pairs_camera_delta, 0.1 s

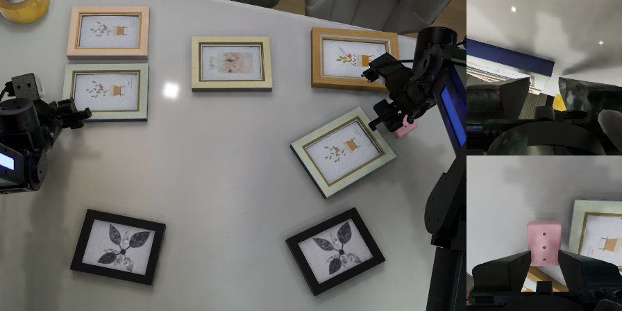R 327 -82 894, 4 18 98, -85 52 -6, 35. L -346 -104 907, 2 -56 83, -97 18 15, 36. Camera 846, 4 -35 -94

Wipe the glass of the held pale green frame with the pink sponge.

R: position x=-7 y=+9 z=+15 rotation rx=-0.3 ry=-0.1 rz=+0.1 grip=-12 | L: position x=+10 y=-8 z=-23 rotation rx=+0.9 ry=+1.5 rz=+1.2 grip=+3
